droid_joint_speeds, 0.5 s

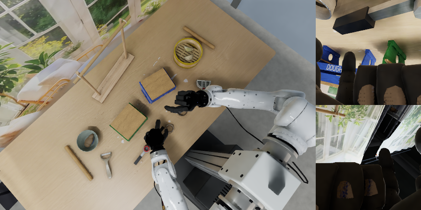R joints -99 -53 60 -101 -90 -3 -59, 351 -35 245, 31 85 -42, -40 -29 -87, 36, tips -11 -130 179, -4 -186 184, 3 -140 115, 13 -136 104, 23 -130 90. L joints 114 -67 -69 -108 70 -4 -4, 324 36 69, -8 -74 -67, 100 -3 -8, 32, tips -30 131 183, -29 184 186, -9 137 114, 2 136 103, 13 133 91. Camera 287 129 1130, 12 -16 -98, -75 -66 1

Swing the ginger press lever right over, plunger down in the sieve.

[0.00, 0.00, 0.00, 0.00, 0.00, 0.00, 0.00, 0.59, 0.000, 0.000, 0.000, 0.000, 0.000, 0.000, 0.000, 0.000, 0.000, 0.000, 0.000, 0.000, 0.000, 0.000, 0.000, 0.00, 0.00, 0.00, 0.00, 0.00, 0.00, 0.00, 0.68, 0.000, 0.000, 0.000, 0.000, 0.000, 0.000, 0.000, 0.000, 0.000, 0.000, 0.000, 0.000, 0.000, 0.000, 0.000]
